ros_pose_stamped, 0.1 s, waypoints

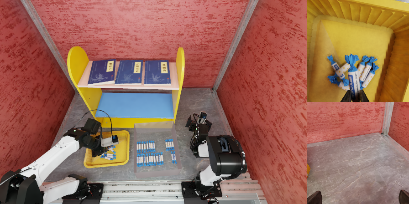R 372 -344 115, 95 -21 -23, -23 -97 -5, 93. L 192 204 92, 12 -29 -95, -96 -28 -3, 12. Camera -118 -62 887, 63 0 -77, -1 -100 -1
right_pose: {position: {x: 0.3718, y: -0.3438, z: 0.1149}, orientation: {x: 0.777, y: -0.105, z: 0.619, w: 0.053}}
right_gripper: {position: 0.0932}
left_pose: {position: {x: 0.1921, y: 0.2044, z: 0.0924}, orientation: {x: 0.789, y: -0.593, z: 0.135, w: 0.080}}
left_gripper: {position: 0.0121}

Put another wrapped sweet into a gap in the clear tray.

right_pose: {position: {x: 0.3718, y: -0.3439, z: 0.1150}, orientation: {x: 0.776, y: -0.105, z: 0.619, w: 0.053}}
left_pose: {position: {x: 0.1970, y: 0.1993, z: 0.1189}, orientation: {x: 0.863, y: -0.483, z: 0.141, w: 0.058}}
left_gripper: {position: 0.0061}
